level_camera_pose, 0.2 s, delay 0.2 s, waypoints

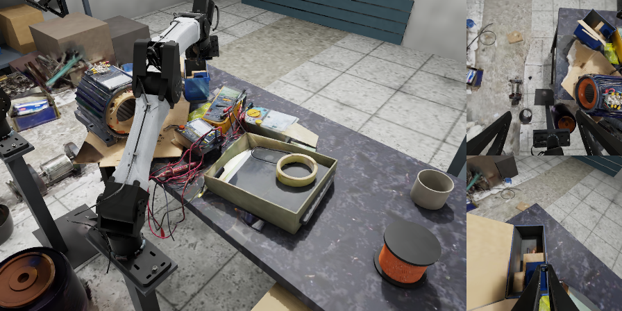R -95 498 1110, 0 68 73, 100 -5 5, 13. L -530 342 1081, 30 89 33, 75 -2 -66, 95. Camera 635, 0 64 77, 100 0 0
R476625527500568573600495505013 L367585520530589533575498434095

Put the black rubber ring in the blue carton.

R469629533500565576600495504009 L368585520
